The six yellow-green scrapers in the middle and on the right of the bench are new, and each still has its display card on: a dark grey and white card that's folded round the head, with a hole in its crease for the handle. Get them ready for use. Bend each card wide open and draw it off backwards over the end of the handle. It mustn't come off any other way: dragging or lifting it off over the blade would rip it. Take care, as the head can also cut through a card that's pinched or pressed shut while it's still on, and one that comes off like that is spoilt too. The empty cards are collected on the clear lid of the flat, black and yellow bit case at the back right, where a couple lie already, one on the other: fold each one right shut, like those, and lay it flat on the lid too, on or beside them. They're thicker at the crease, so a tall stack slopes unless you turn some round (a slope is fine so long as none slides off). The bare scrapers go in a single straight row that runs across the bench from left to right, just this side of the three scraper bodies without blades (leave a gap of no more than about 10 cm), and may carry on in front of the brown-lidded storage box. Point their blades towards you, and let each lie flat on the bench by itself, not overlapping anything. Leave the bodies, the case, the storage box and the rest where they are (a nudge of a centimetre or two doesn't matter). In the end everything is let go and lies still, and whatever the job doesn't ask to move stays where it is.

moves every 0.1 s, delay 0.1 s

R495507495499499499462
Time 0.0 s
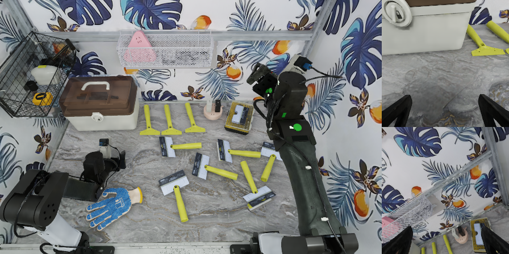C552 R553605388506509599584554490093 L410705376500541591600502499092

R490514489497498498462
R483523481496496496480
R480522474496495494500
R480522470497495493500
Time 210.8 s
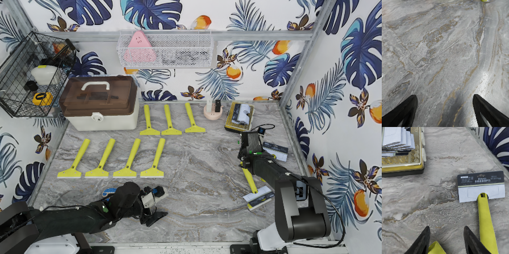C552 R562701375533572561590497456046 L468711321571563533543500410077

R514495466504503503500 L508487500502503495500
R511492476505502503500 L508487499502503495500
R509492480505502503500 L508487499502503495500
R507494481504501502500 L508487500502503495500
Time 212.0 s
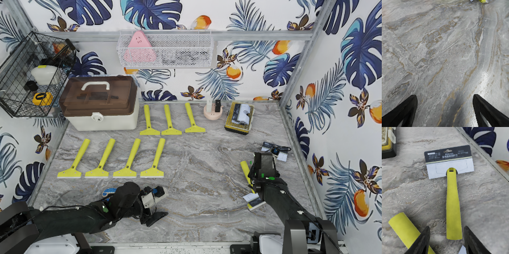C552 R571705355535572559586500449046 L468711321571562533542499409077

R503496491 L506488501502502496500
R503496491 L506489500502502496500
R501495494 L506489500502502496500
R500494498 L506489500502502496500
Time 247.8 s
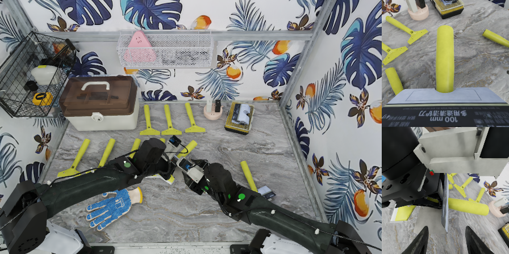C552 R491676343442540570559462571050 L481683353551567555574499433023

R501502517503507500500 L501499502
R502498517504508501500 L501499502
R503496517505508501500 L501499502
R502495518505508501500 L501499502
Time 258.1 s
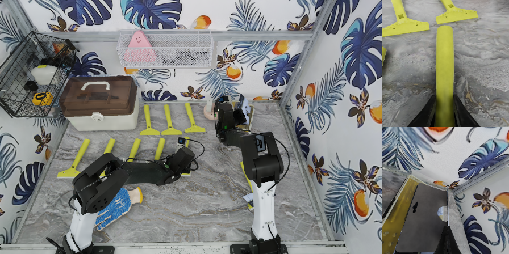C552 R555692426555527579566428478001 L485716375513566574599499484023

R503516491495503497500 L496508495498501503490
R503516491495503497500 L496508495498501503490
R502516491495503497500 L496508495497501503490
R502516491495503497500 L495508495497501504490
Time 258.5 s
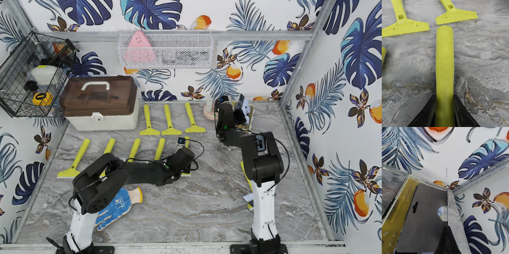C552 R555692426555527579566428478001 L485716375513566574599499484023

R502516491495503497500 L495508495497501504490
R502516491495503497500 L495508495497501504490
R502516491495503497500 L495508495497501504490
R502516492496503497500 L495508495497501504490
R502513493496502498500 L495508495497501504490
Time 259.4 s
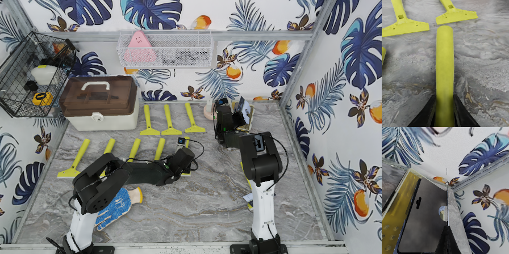C552 R555694425558527577563426478001 L485716375513566574599499484023

R501505498 L496508495498501503490
R502502498498500499540 L496508496497501503540
R502499498498500499540 L496508496497501503540
R504493498498500500532 L497507496498500503540
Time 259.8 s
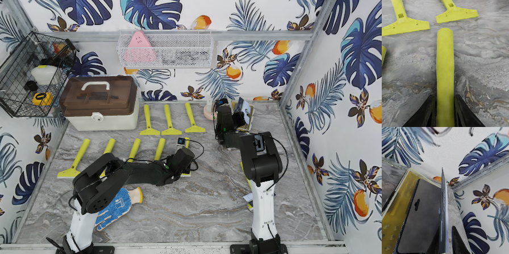C552 R555694425558527577563426478027 L485717375512567573599500484045

R505487497498500500507 L499502499499500501518
R502483502499501506500 L500498498499500500513
R499481506499501511500 L502494497498501499505
R494481512501501518500 L502482494
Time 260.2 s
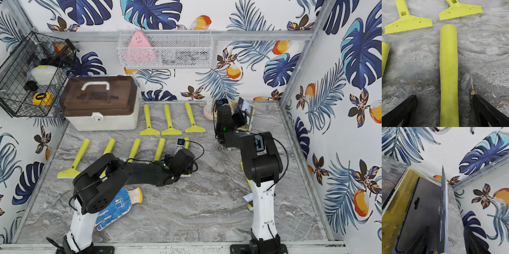C552 R555695424559529576564426479046 L484717375510567574599502485077

R491481516503502524500 L502470492
R489484517504502527500 L503456488
R488490516503503528500 L506444488500501497500
R491500510501502522500 L510443494503501494500
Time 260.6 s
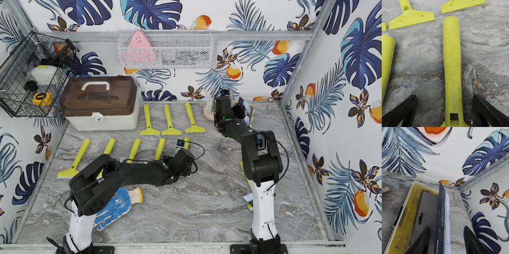C552 R551687430553538576578443475046 L481715370506572569598508483077

R492510506499502523500 L512445500505500492500
R493515504498502525500 L509452502505499492500
R493513506499502528500 L507461503504498492500
R493507506501503530500 L508464505504498492500
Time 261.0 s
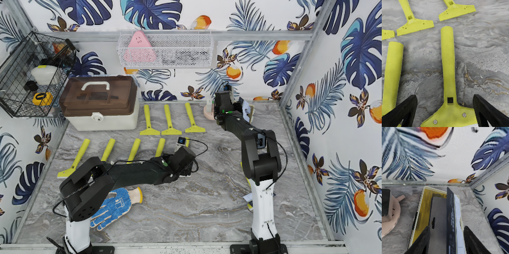C552 R548690432546548575587458473046 L482708368507572569598508481077

R492507505502503530500 L509465507505498491500
R491510504502503531500 L511465509506498490500
R491515503501502528500 L511465509507498490500
R492517503501502525500 L511465509507498490500
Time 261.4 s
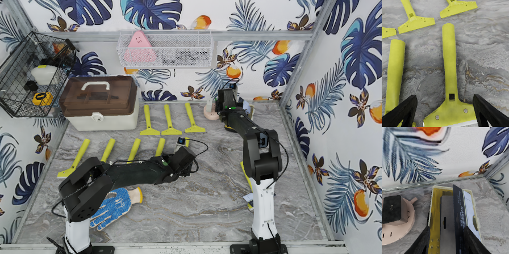C552 R546692433535557574594482470046 L482708367506573568598509481077

R494519502501501518500 L512465509507498490500
R496520501500501513500 L512465509507498490500
R497521500500500508500 L511465510507498490500
R499520501500500506500 L511465510507498490500
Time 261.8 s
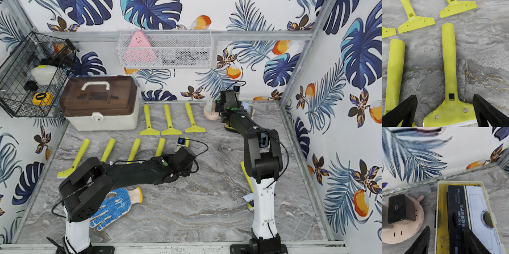C552 R545696433528562574595496468046 L482708367506573568598509481077

R500511501500500504500 L511465510507498490500
R500502502500499504500 L511465510507498490500
R501487501500499503500 L511465510507498490500
R500476500500499503500 L511465510507498490500
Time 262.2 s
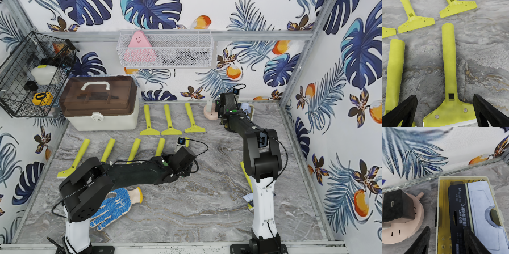C552 R544699433527562573595498468046 L482707367506573568598509481077

R500476500 L510468509506498490500
R500469497501500503500 L507477507505499493500
R499465495502500503500 L504490504502499496500
R498460493503500503500 L502499502
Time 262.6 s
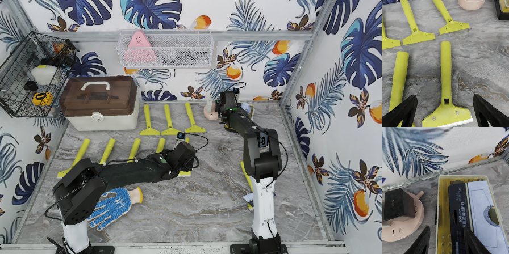C552 R544699432526565571595497468046 L484699369510569572599503483077

R499453494505500503500 L502501502
R499451496506500503500 L502501502
R498454496506500503500 L502502501
R498460496505500503500 L501502501
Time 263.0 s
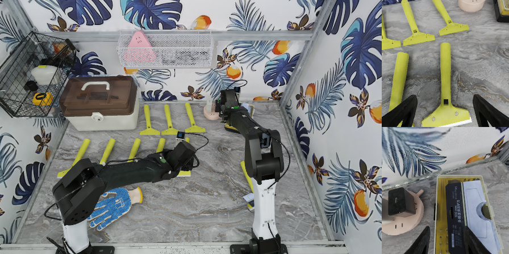C552 R545695430527565571594497467046 L484699369511568572599502483077

R497462496505500502500 L501502501
R496462496505500502500 L501503501
R496460495505500502500 L501503501
R498461496505500502500 L501503501
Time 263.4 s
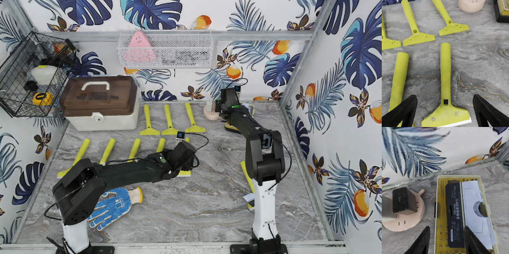C552 R544693429526566570595497468046 L484699369511568572599502484077

R499463498506500502500 L501503501
R500466499506500502500 L501503501
R500468500506500502500 L501503501
R500469500506500502500 L501502501
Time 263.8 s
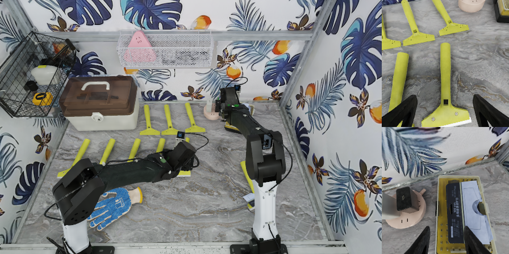C552 R544692428526566570595497468046 L484699369511568572599502484077

R500469500505500502500 L501502501
R500469500506500502500 L501502501
R500469500506500502500 L501503501
R500469500506500502500 L501503501
R500468500506500502500 L501503501
R500469500506500502500 L501502501
R500472500505500502500 L501503501
R500478500504500502500 L501503501
R500483500503500502500 L501503500
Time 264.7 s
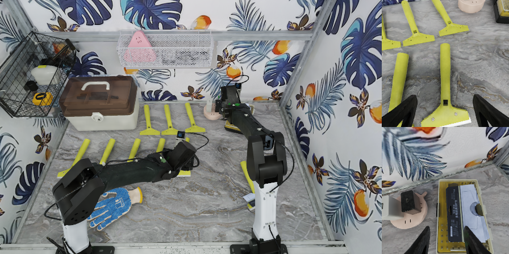C552 R544688428526564572595498468046 L484698369511568572599502484077

R500483500503500502500 L500503500
R500483500503500502500 L500503500
R500483500503500502500 L500503501
R500483500503500501500 L500503500
R500484501 L501503500
R500487501 L500503501
R499491501 L500503500
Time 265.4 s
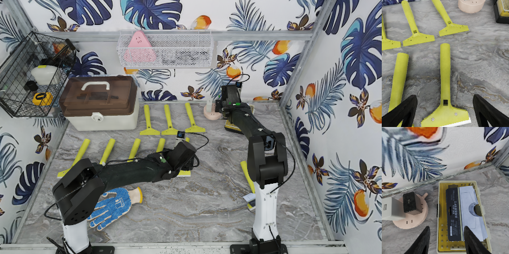C552 R544686428526564573595499468046 L484698369511568572599502484077

R500492501 L500503500
R500492501 L500503501
R499492501 L500503500
R500492501 L500503500
R500492501 L500503501
R500494496498499501508 L499504495500504500500
R501496491496498501508 L497505489501507500500
R502500480490495502505 L493509475501513499500
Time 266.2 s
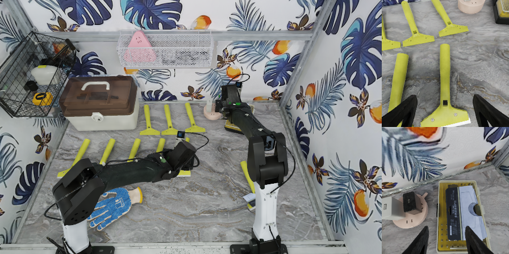C552 R544686427525565571595498468054 L484699369512568573599502483077

R504503470485493502500 L490508462501520499500
R504508462480490502500 L493503456503525497500
R507515457476489502500 L499498455504528495500
R505518465480491501500 L505496469504522495500
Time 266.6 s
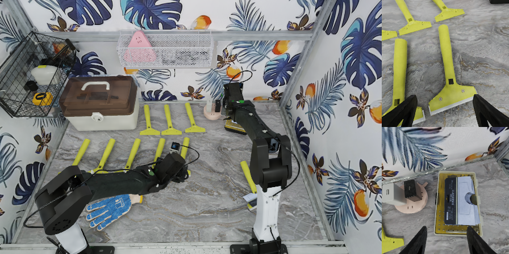C552 R544685421520573566596498473054 L478703358521568570595503469077

R503522463479490501500 L504499468503522495500
R502522460477489501500 L502502464503524495500
R502517466481491501500 L499504467502520497500
R502516462480490501500 L500502465503522497500
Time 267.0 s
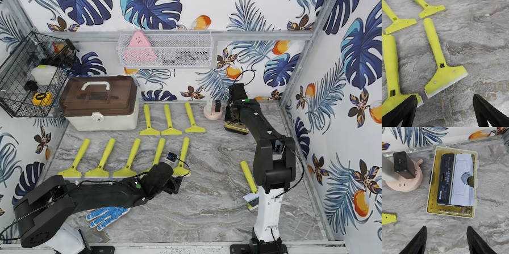C552 R546689411515584553598494481054 L476704348536566566588501452077

R504515460479490501500 L502500463504524496500
R503512467483491501500 L500502467503521497500
R504512463481491501500 L499503463503522497500
R503513460479490502500 L499503461503524496500
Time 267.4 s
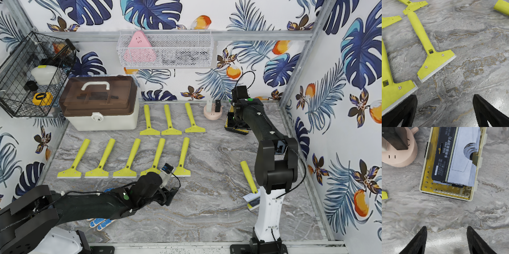C552 R547693403512591539599492489054 L474705339547564560578501438077

R503510466482491502500 L498504465502521497500
R504510463481490502500 L498505462502522497500
R504511461480489502500 L499504459503525496500
R502508468483491502500 L498505464502521497500
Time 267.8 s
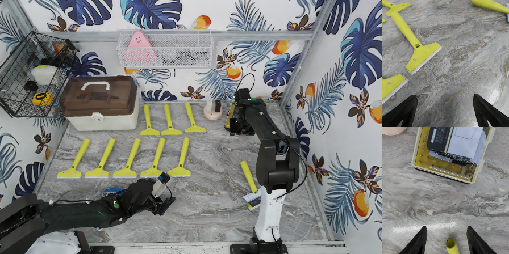C552 R549696394509596525600491497054 L472706330558562553567500426077

R503510464481491502500 L498504467502519497500
R503512459478490502500 L501502471502518497500
R504515454475489503500 L500503476501515498500
R505517453474489503500 L501503482501511498500
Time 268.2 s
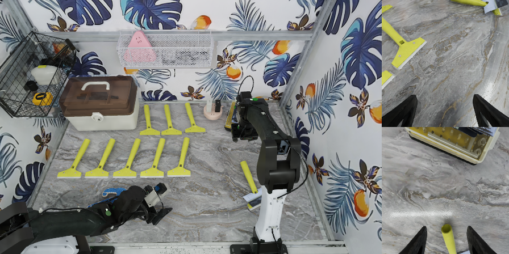C552 R550697385508599511599492506054 L471707322567560545555500417077

R503516460477490503500 L502502487500508499500
R502518463478491503500 L501503489500506499500
R501519465479492502500 L500503490500506499500
R501520467480493502500 L500503491500505499500
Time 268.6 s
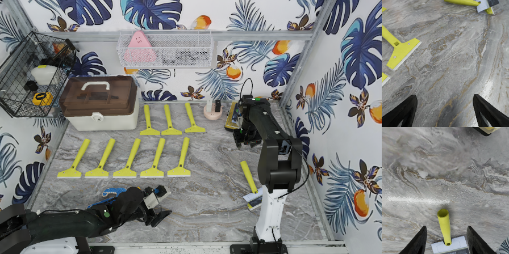C552 R552698377507600497599493515054 L471707321569559542552501415077

R502520469481494502500 L500503491500505499500
R502520470482495502500 L500503491500505499500
R502519473483496502500 L500503491500505499500
R502519473483496502500 L500503491500505499500
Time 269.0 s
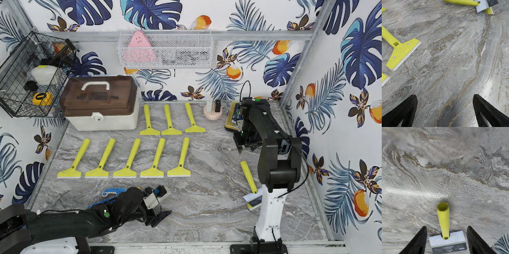C552 R552699374508599491598494519054 L471707321569559542552501415077

R501518473483496502500 L500503491500505499500
R501518472483497502500 L500503491500505499500
R501518473483497502500 L500502492500504499500
R501517476485498502500 L501499495
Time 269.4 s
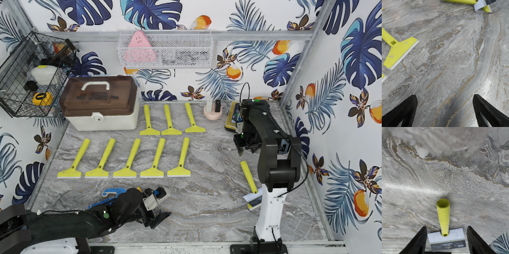C552 R553700371508599487598495521054 L471708319570559541550501413077

R501516478486498502500 L501498498
R501515480487498502500
R500514480487498502500
R500514481487499502500
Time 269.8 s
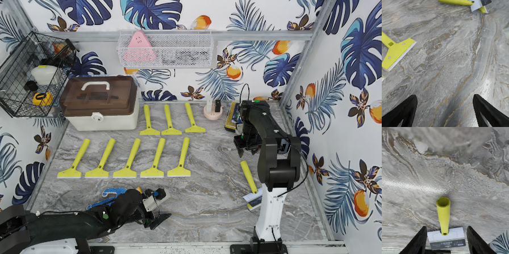C552 R553701370508599485597496522054 L471708319571558540548500413077

R500514481487499502500
R500514481488499502500
R500513482488499502500
R500513482489499502500
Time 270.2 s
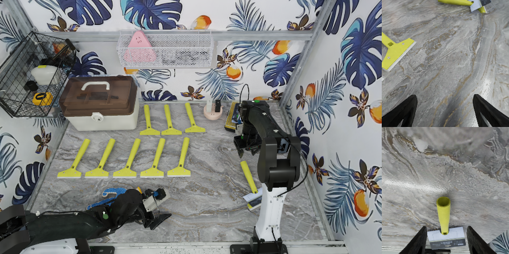C552 R553701370508598484597496523054 L471708319571558539548500412077

R500513482489499502500
R500513482489499502500
R500512483489499502500
R500512484489499502500
R500511485490499502500
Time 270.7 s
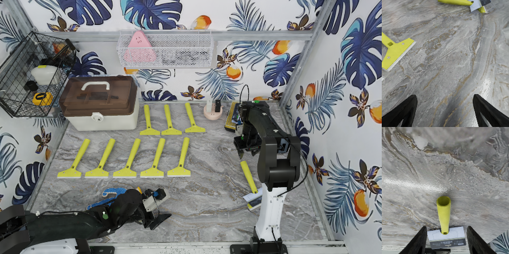C552 R553702369508598483597496523054 L471708318571558539548500412077

R499509486491499502500
R499508487492499502500
R499508487492499502500
R500508487492499501500
R500508487492499501500
R500508487492500501500
R500508487492499501500
R500508487492499501500
R500508487492500501500
R500508487492500501500
R500508487492499501500
R500513487492500501500
R500517487492500501500
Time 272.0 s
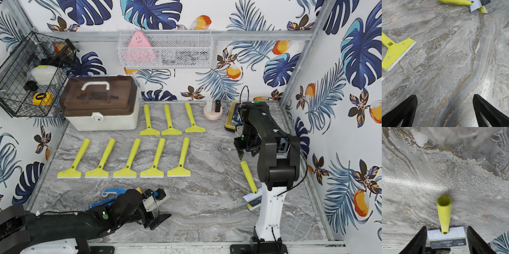C552 R553702368507598481597497523054 L471708318571558539548500412077

R501525487492500501500
R501528490494500501500
R501529492494500501500
R501526494495500501500
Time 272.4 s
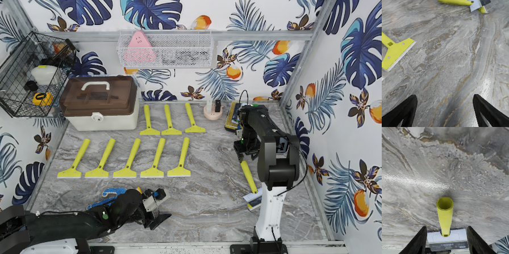C552 R554707366508597478597498523054 L471708318571558539548500412077

R500523495496500501500
R500521494496500501500
R500519494495500501500
R500517494495500501500
